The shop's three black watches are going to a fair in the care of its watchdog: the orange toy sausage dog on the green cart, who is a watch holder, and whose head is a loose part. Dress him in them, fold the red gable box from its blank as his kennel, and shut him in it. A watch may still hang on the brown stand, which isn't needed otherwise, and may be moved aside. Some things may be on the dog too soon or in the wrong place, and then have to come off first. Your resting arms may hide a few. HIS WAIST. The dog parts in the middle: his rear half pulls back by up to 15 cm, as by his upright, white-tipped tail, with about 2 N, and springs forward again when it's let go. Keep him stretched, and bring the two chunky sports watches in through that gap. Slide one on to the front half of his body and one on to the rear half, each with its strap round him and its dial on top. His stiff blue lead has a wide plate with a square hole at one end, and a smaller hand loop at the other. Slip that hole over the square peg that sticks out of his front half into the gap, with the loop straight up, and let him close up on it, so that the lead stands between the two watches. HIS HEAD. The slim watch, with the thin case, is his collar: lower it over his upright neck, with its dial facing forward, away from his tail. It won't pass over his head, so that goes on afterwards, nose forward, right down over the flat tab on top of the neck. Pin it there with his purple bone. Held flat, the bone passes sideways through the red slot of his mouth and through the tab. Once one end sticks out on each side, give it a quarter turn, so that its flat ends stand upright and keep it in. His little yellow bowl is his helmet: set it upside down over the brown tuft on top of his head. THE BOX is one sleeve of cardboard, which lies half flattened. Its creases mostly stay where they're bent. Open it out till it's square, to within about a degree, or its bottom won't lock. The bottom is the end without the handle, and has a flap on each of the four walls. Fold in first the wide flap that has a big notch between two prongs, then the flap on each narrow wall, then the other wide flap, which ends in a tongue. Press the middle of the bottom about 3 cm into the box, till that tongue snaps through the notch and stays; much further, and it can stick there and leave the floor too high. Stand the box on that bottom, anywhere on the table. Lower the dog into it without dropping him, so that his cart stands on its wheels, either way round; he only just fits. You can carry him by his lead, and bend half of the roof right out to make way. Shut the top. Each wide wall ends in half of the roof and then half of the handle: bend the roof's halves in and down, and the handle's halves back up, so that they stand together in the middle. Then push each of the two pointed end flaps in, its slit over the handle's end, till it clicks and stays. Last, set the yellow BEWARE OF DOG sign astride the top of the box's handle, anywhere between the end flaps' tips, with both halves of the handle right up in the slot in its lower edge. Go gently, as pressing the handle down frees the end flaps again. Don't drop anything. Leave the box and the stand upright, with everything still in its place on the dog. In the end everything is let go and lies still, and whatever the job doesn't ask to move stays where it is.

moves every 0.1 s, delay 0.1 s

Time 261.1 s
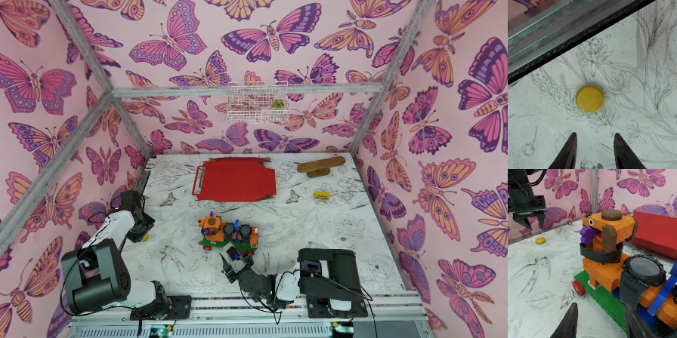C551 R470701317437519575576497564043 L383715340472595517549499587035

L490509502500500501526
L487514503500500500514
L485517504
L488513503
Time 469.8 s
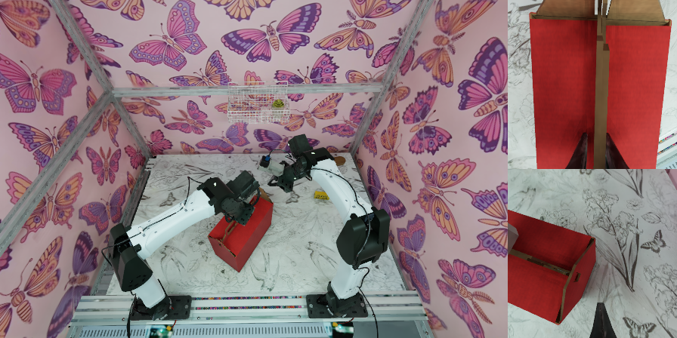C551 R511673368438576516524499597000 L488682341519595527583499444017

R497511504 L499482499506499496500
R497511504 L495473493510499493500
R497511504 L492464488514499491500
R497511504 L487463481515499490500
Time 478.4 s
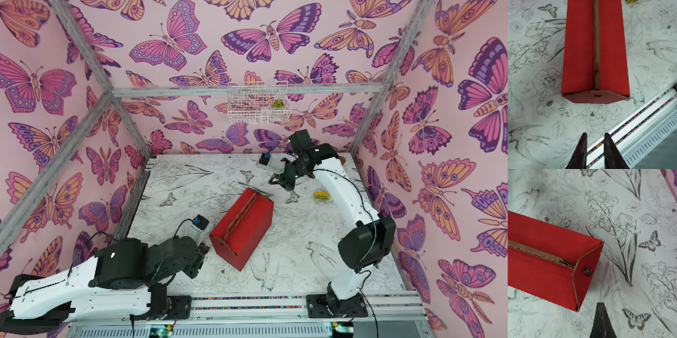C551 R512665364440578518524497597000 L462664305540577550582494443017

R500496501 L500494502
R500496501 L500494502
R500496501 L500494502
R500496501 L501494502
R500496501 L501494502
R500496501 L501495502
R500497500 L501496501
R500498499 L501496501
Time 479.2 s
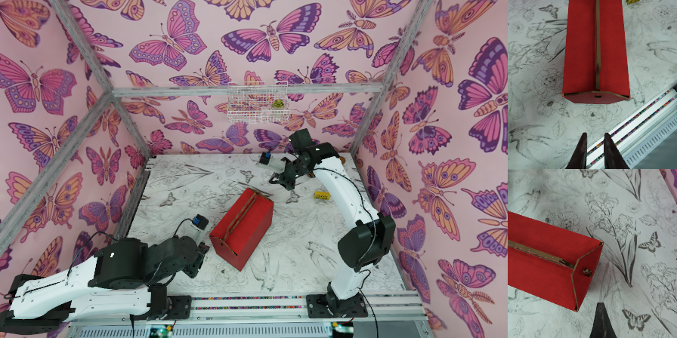C551 R512664364439578517524497597000 L462663305540576550582494443017

L501496501
L501496501
L501496501
L501497501
hold
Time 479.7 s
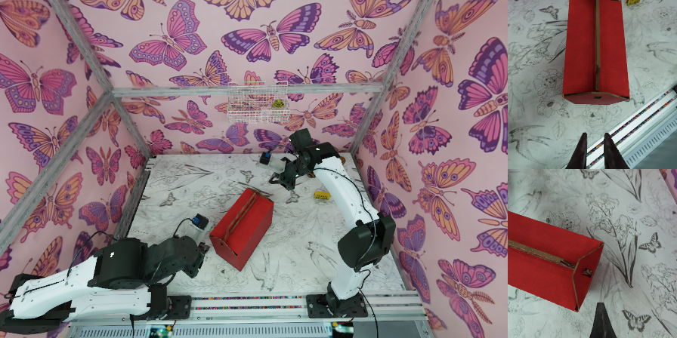C551 R512664364439577517523497597000 L463663306541576551582494443017

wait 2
R499504501 L502505502
R498510503 L504511504500500501500
R496517505 L508518505501500502500
R495524506 L510525506501500503500
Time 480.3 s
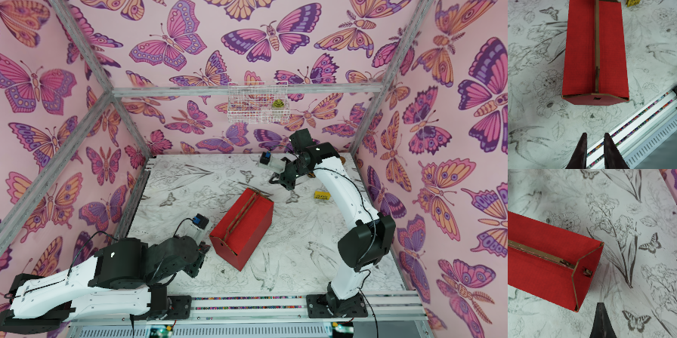C551 R512666364439577517523497597000 L463664306540576551582494444017

R493526507 L512527508502500503500
R492525508 L513526509503500503500
R492522509501499501500 L512521509503500502500
R493520508 L510517509503500501500
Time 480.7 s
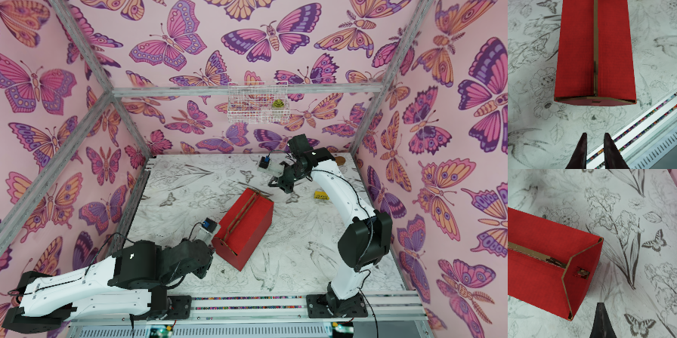C551 R511672366439578516523498597000 L466673307536578552583499444017

R494515506 L507511507
R495510503 L503506505
R493506497 L504503508
R490505491 L506503511
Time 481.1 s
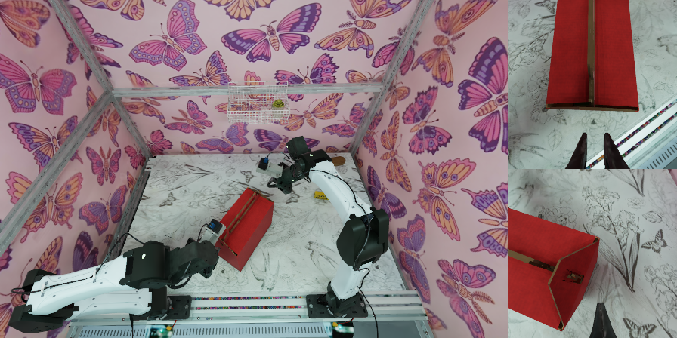C551 R510675368438577517523497597000 L468674308536577553583500444017

R488505486 L508504514
R487501483 L510503513
R489496484 L512501512
R491494486503502500500 L513499511499503499500
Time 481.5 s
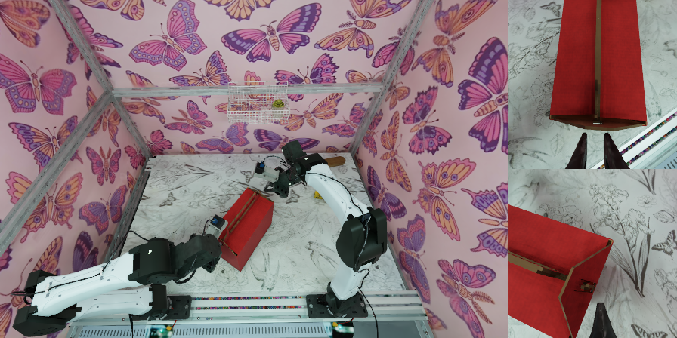C551 R507678363438578513520500598000 L469676313533577554584502446017

R492496488503503500500 L514498511499503498500
R493499490503503500500 L514499511500503497500
R496500494503503499500 L514500512501502497500
R498499496502503499500 L516501514501501497500
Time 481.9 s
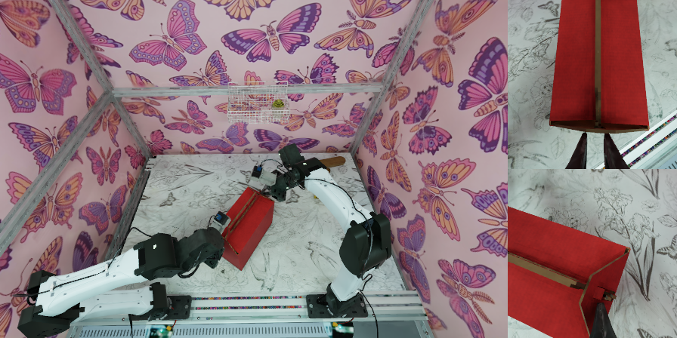C551 R505677361438577515521498598000 L471676315533578553583502444017

R498499495 L517501516501501496500
R498500494 L517501517501500496500
R503498500 L515502513501501496500
R507496505 L512502510502501497500
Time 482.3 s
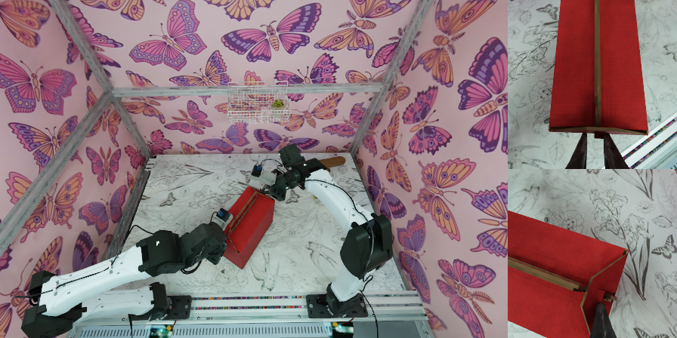C551 R505676362438577517522496597000 L472675317534578552583501444017

R513491512 L511502509502501497500
R516489519 L510502508
R518482514 L504502501
R517476503 L499502494
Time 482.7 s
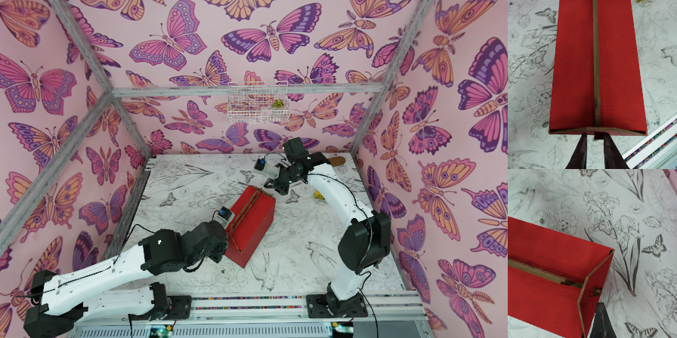C551 R509672368438576519524496597000 L474675318535577553583501444017

R513475493498497499500 L492500485
R510478489498497500500 L485498479
R506492489496498499500 L480495475
R503501492496499499500 L477495477
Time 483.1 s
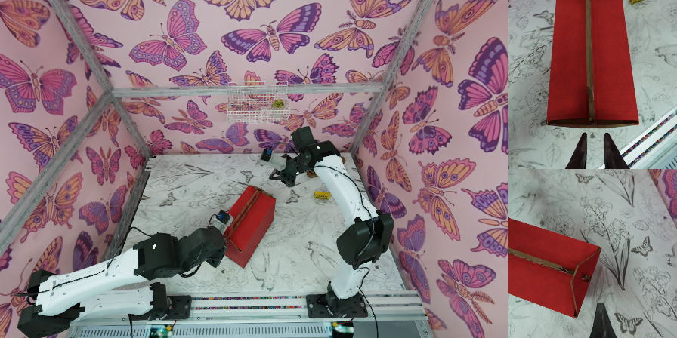C551 R513663367438576519523495597000 L472672313539575553581499442017

R501504494496499499500 L481499485499497503500
R500503497 L485493491499496502500
R499503499 L489487495499497501500
R499502500 L491485495
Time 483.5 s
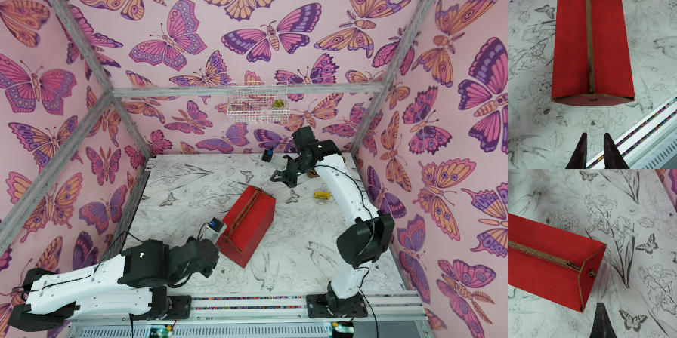C551 R513663366438577516522497597000 L468670308537576553582500443017

R499502500 L493488495
L493493496
L494497498
L495497498
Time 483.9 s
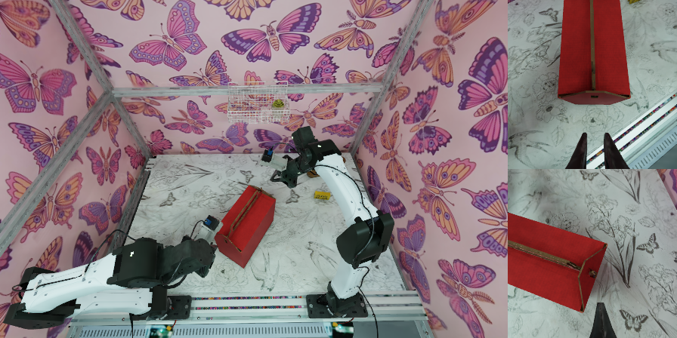C551 R513663366438577516522497597000 L467666307537576553583499444017

L495496497
L496493497
L496493497
L496496499
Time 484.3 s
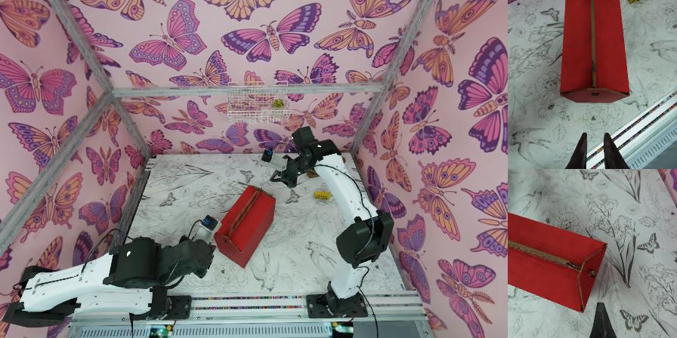C551 R513664366438577516522498597000 L467664306537576553583499444017

L497499499
L497501500
L498501500
hold
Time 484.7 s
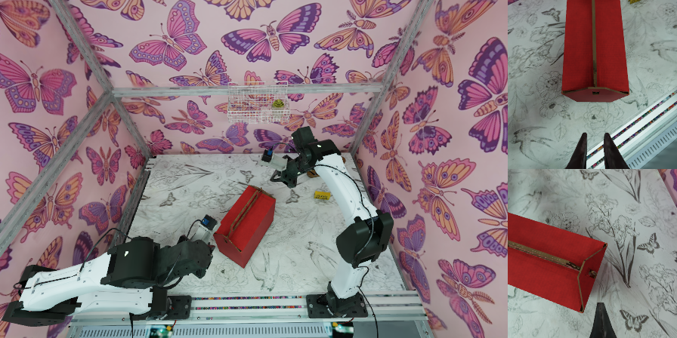C551 R513664366438577516522498597000 L466663306536577553583500444017

hold
R499507503500497502500 L501505504500499500506
R498513506500493505500 L504510507500499500506
R496524510500487508500 L508517511
R496533514500484511500 L511524514
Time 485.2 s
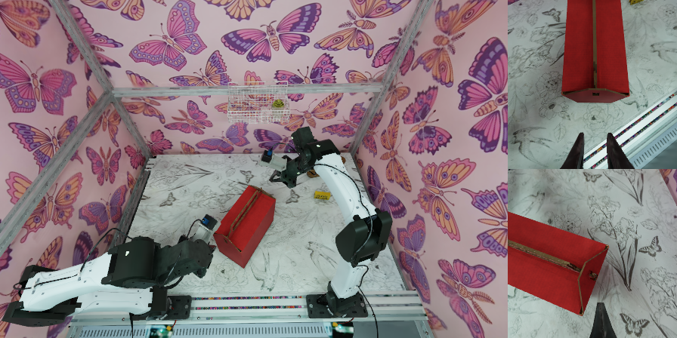C551 R512666367435575512517499599000 L467665307535576554584500445022

R495538514500481512500 L514526515
R493537512501480513500 L517525514
R493523506503485511500 L515517509499503498500
R492516501504489509500 L514513507499503497500
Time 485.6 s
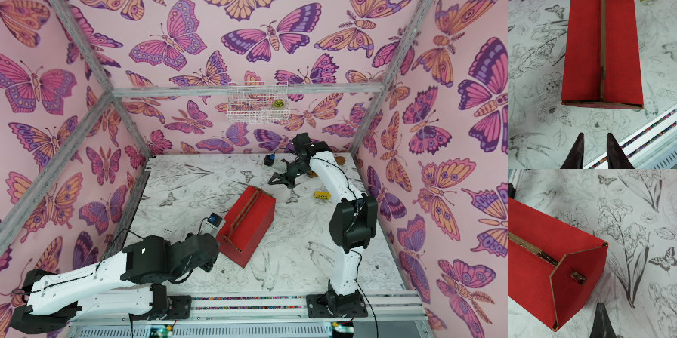C551 R512679372427568498501503600000 L469672312533577555585502447022

R492512498504492507500 L512512506499503497500
R494512497502495505500 L509512505499503498500
R495515496501497503500 L507510502498503499500
R495517496 L506507500498503499500
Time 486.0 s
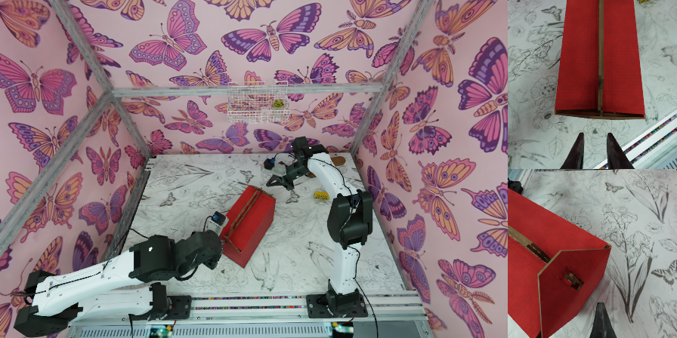C551 R510681372423564497495499600000 L471673314535576555584500446022

R495517495 L505506499
R495513496 L504506499
R495507496 L503506499
R495505496 L503506499
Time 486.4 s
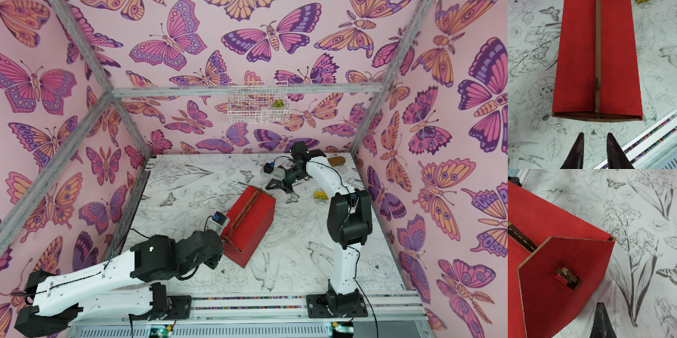C551 R509686372423564497495499600000 L471673314535576555584500446022

R495506495 L503506499
R495508494 L503506499
R495508493 L502506499
R497504494 L502505499
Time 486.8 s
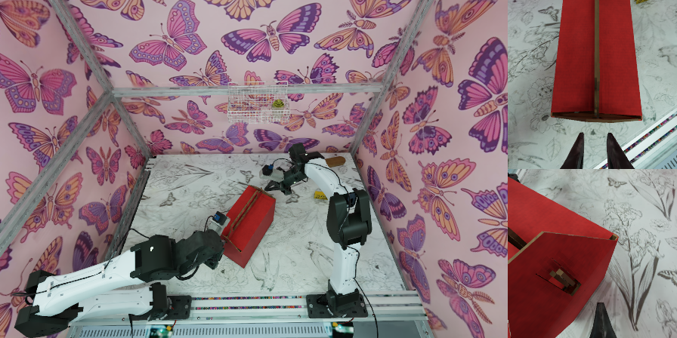C551 R508689372423564497494498600000 L472674314536576554584499446022

R498501495 L501504500
R499498495 L501503500
R499498495 L501503500
R499498494 L500503500
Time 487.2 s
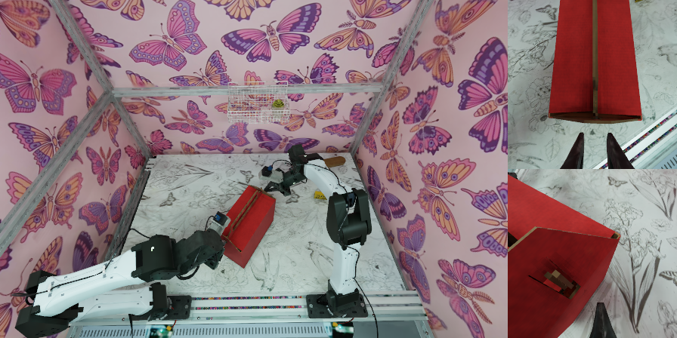C551 R508690372423564497494498600000 L472674314536576553584499445022

R499498494 L500503500
R499498494 L500503500
R499498494 L500503499
R499498494 L500503499
R499498494 L500503500
R499498494 L500502500
R499497494
R499495496
R499494498
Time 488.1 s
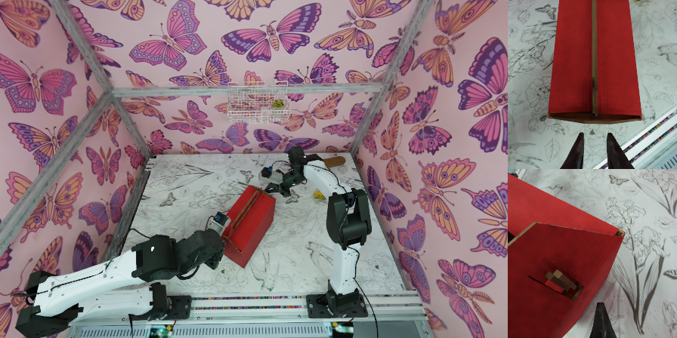C551 R508691371423564496494500600000 L472674314536577553583499445022

R500494499
R500495499
R500495499
R500495499
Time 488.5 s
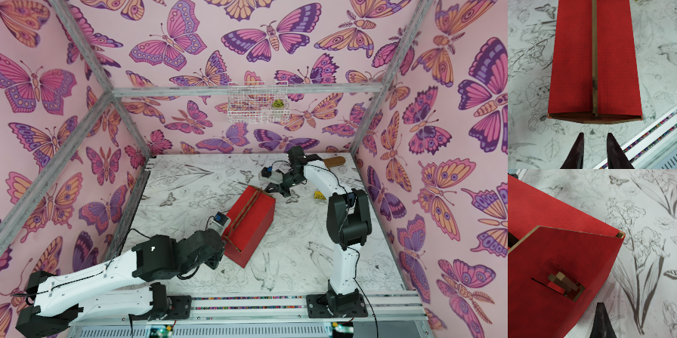C551 R508690371423564496495500600000 L472675314536577553583499445022

R500495499
R500495499
R500496499
R500497499
hold
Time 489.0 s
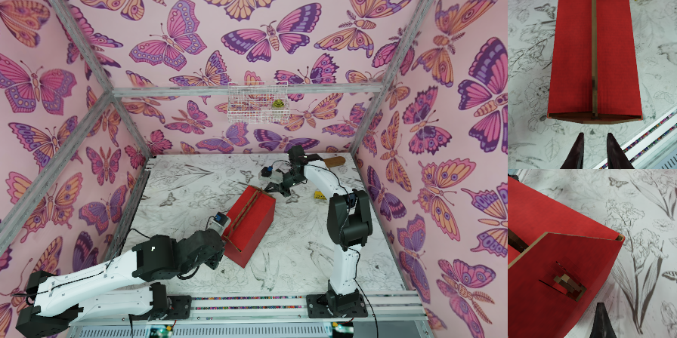C551 R508689370423563497495499600000 L472675314536577553583499445022

hold
hold
R499501498 L503499503501499501500
R498500497 L505499506
R497499496 L507498509502498501500
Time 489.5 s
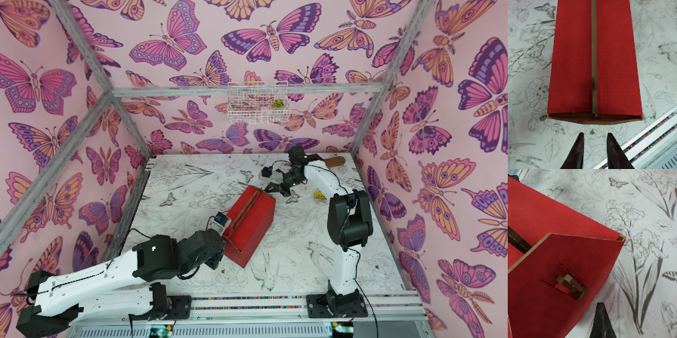C551 R508689370423563496495499600000 L472676314535578552583500445022

R496499496 L508494511502498500500
R496499496 L508492512503499498500
R497499496 L508489512503499497500
R497500496 L509489511503500497500
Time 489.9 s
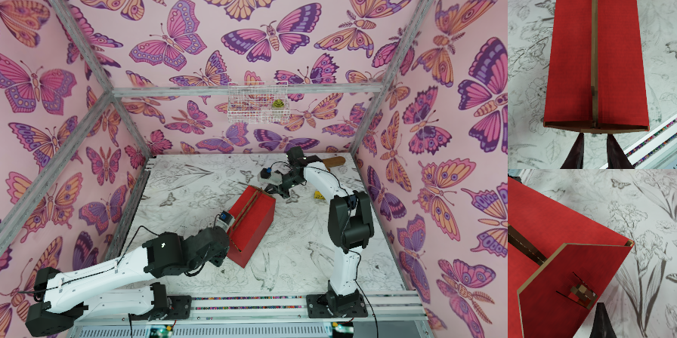C551 R506689368422563496495499600000 L474678317532578553584502446022

R497500495 L510490511502500497500
R497500495 L509490508502500497500
R495500494 L509490508502500497500
R494500493 L510490508502500496500
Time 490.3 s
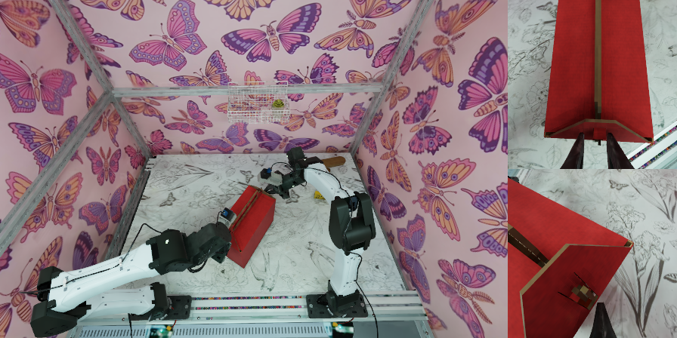C551 R506689368422563498496498600000 L475678319532578553584502446022

R495500493 L509489507502500496500
R494500491500499499500 L509490508502500496500
R492499490 L510490510502500496500
R492499490 L510490509502500496500
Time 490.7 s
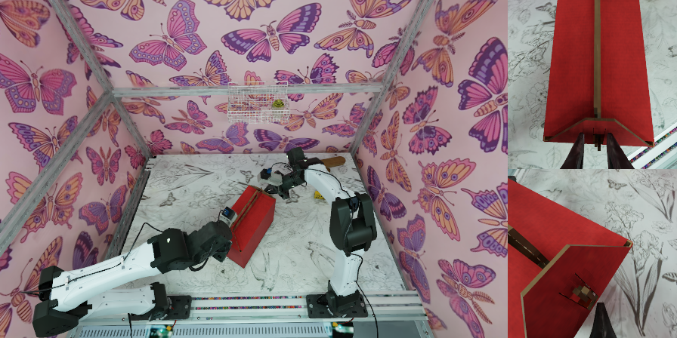C551 R506689368422563500497496600000 L475678319532579552584502446022

R493500490498498499500 L510490509503499496500
R493500490497497500500 L510490509503499496500
R493500490497497500500 L510490509503499496500
R492500490497497500500 L510490509503499496500
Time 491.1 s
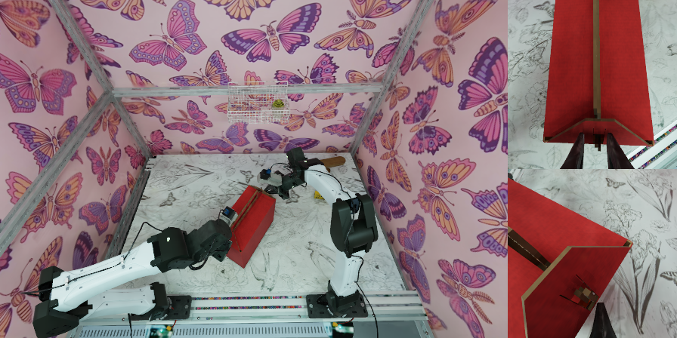C551 R506689369423564501497495600000 L475678319532579552583502445022

R493500490497497500500 L510490509504498496500
R493500490497497500500 L510490509504498496500
R493500490497497500500 L510490509504498495500
R493500490497497500500 L510490509504498496500
R492500490497497500500 L510490509504498496500
R493500490497497500500 L510490509504498496500
R493500490497497500500 L510490509504498495500
R493500490497497500500 L510490509504498495500
R497499496497497500500 L507490504504498495500
R500499502497497500500 L504490500504498496500
R505498508497497500500 L500489494504498496500
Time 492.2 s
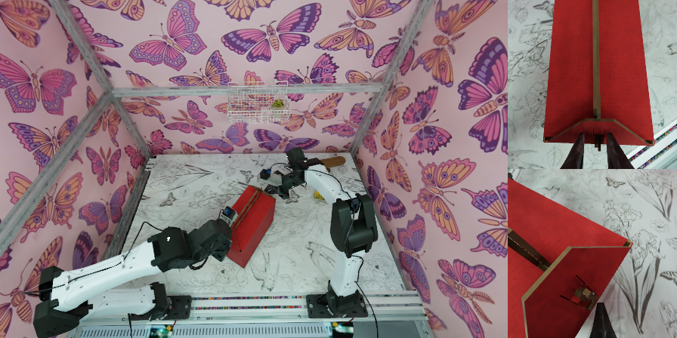C551 R506688369424564501497495600000 L475678319532580552583502445022

R510502513497498501500 L495489490504498496500
R522504516 L490488484503498496500
R533504518 L485489482502497498500
R536502519 L482485481501497500500
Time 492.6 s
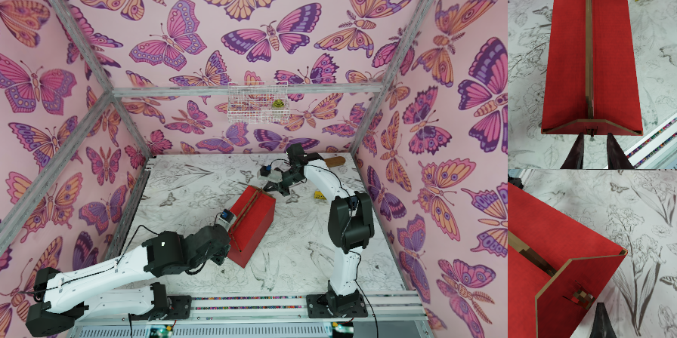C551 R509685370422563497494497600000 L475675315536576553583500444022

R532503516 L481482483501496501500
R520507510 L484482489501496501500
R513510507 L487477493502496499500
R509511507 L488478496502496499500
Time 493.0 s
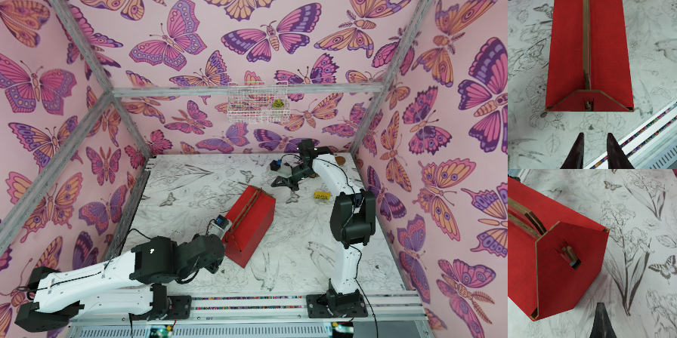C551 R515683373422563498495497600000 L472672310535577553583500444022

R508511509 L490478496502497500500
R508510510 L491479496502497500500
R508511510 L491482497501497500500
R508510510 L492485497501497501500
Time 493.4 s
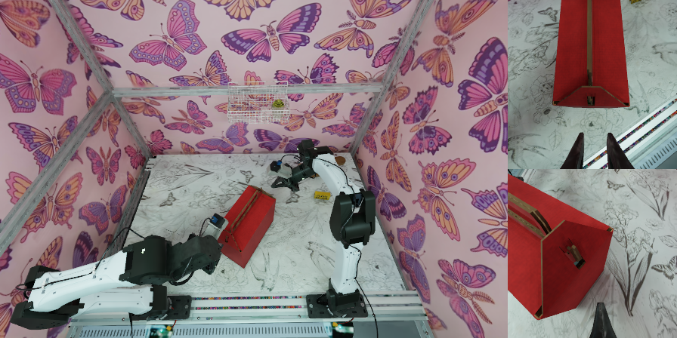C551 R515683372422563497494498600000 L471667309536577553583500445022

R508510510 L492487498
R508511510 L493487497
R508511511 L493488498
R508510511 L494489499
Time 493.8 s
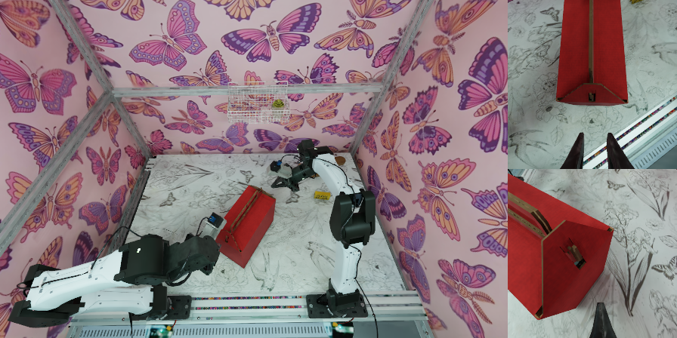C551 R515683372422563497494498600000 L470665308535577553584500445022

R507510510 L495492501
R507510510 L496493501
R507510511 L496493501
R508511511 L496493501
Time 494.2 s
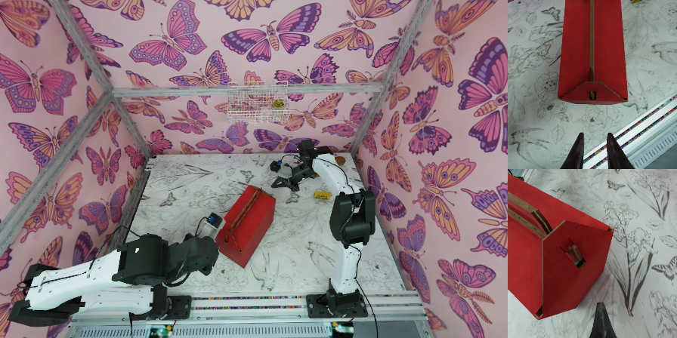C551 R515683372422563496494498600000 L469664307534578553584500446022

R508511511 L497492501
R508510511 L497492501
R508510511 L497492501
R508511511 L497492501
R508511511 L497492501
R507510511 L497492501
R507510511 L497494501
R507510511 L498497501
R508511511
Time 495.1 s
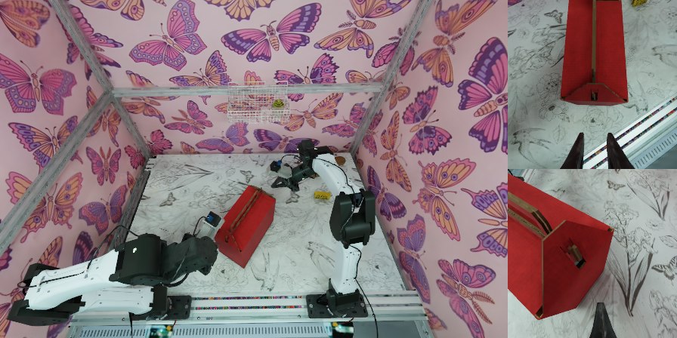C551 R515683372422563496494498600000 L469663308534577554584501446022

R508510511
R507510509
R507507508
R507506508
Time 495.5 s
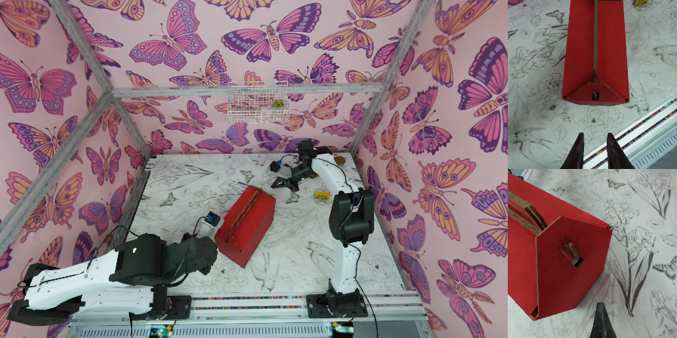C551 R515684372422563496493498600000 L468662308534577555585501447022

R507506508
R507506508
R507506508
R507506508
R506506507
R504504505
R501502503
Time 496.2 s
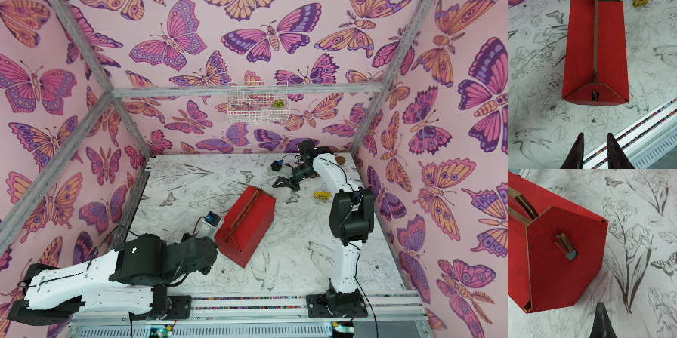C551 R517685374422563497495499600000 L468662308533577555585501447022

hold
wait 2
R509501501501500499540
R519502500501500499540
R533509501497510493540
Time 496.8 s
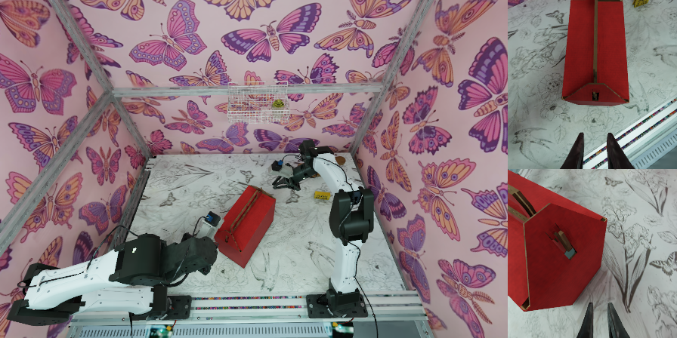C551 R518685375422563497494497600039 L468662308534577555585501447022

R543516501493519487540
R547524500491529482540
R548521502492536479526
R549517508495541479510
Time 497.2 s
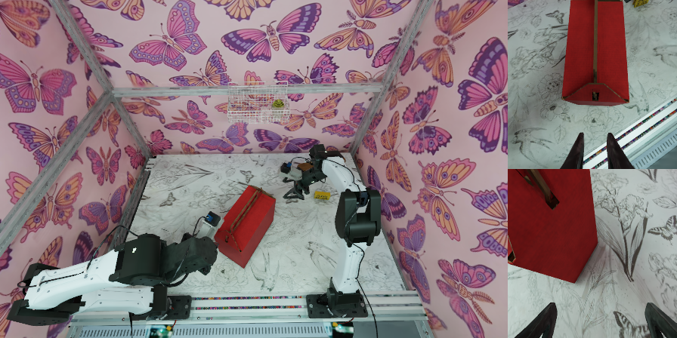C551 R531694374431573505516508598089 L468662308534577555585501447022

R550517515497545480500
R552520517499548483500
R553521518500550485500
R553517519503552487500
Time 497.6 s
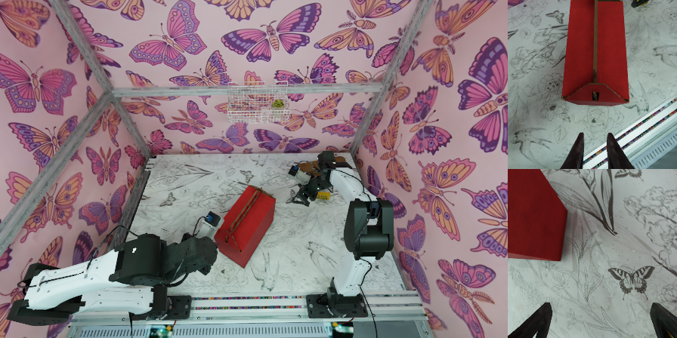C551 R545702374452584523555509583091 L468662308534577555585501447022

R553512521507552489500
R553508520510553492500
R554505520513553494500
R553501519515553496500
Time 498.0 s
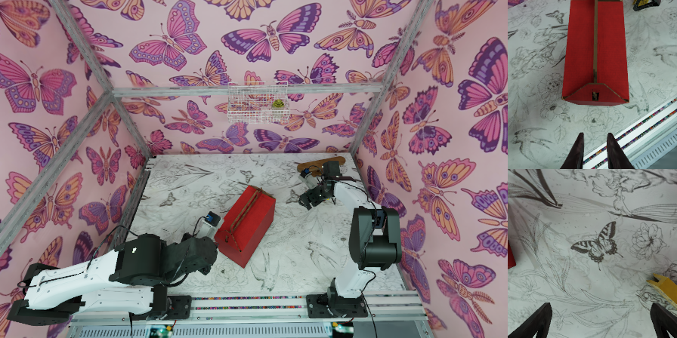C551 R558710375475588540587502549091 L468662308534577555585501447022

R552498518518552497500
R546493515519547498500
R542489514520542499500
R534485514519534499500
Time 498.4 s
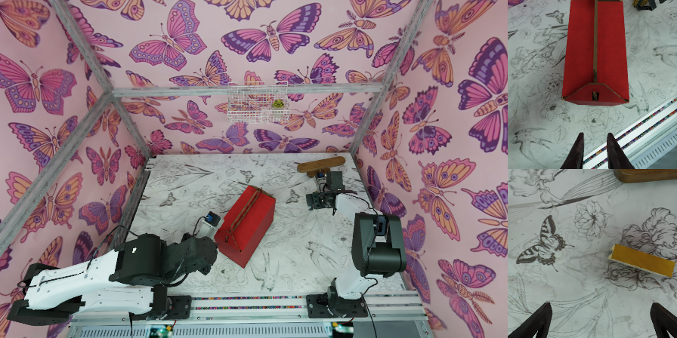C551 R569715376498585552600498508091 L468662308533577555585501447022

R529483513517527499500
R521482511514519499500
R516482509512513498500
R512483507510509498500
